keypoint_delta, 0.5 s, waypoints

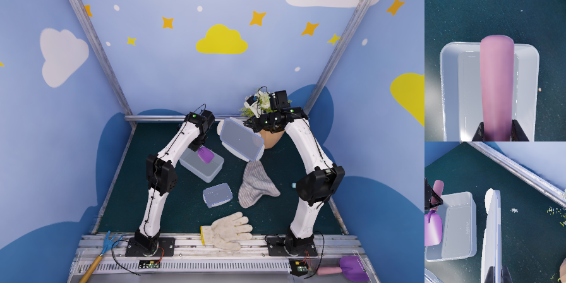R 170 578 586, -61 65 45, 67 12 73, 1. L -80 715 554, -19 94 27, 59 -11 80, 20. Camera 876, 1 77 64, 100 -1 0

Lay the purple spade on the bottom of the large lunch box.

R500500500503500503497499497 L519517500474502475498495508
